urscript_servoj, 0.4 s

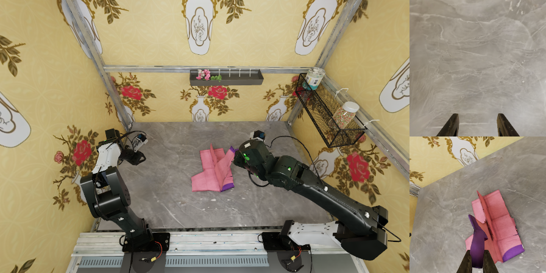R joints 53 70 79 -51 28 58, 264 -90 307, 76 24 -60, -9 -88 -46, 12. L joints 22 98 76 -51 25 53, 371 387 125, 41 -27 -87, -55 -83 0, 40. Camera -122 50 877, 64 0 -77, -1 -100 0
servoj([0.9305, 1.2301, 1.3815, -0.8889, 0.4833, 1.0189]) # right
rq_move(222) # right
servoj([0.3891, 1.7096, 1.3236, -0.8859, 0.4344, 0.9217]) # left
rq_move(143) # left

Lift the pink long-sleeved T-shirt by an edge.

servoj([0.7119, 0.9917, 1.2195, -0.7382, 0.3160, 0.9084]) # right
rq_move(255) # right
rq_move(142) # left
